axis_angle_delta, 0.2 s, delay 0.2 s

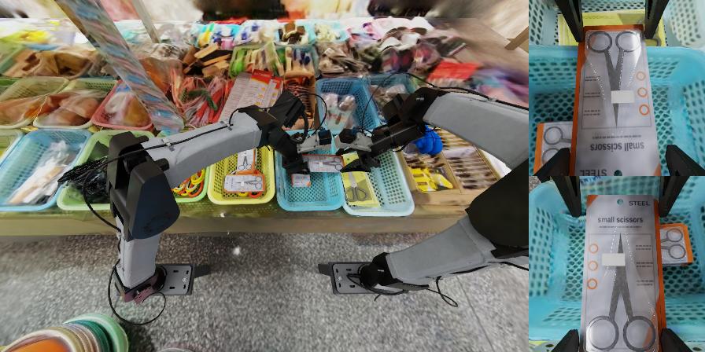R 329 -260 144, 2 59 -81, 100 -3 0, 63. L 331 -146 139, -3 -68 -73, -100 5 0, 76. Camera 54 -11 575, 46 0 -89, -1 -100 -1

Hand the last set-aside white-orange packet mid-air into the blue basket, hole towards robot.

right position: 0.0 0.0 0.0; rotation: -0.05 0.67 -0.74 0.2; gripper: 5.6
left position: 0.0 0.1 -0.2; rotation: 0.18 0.24 0.95 0.6; gripper: 6.9
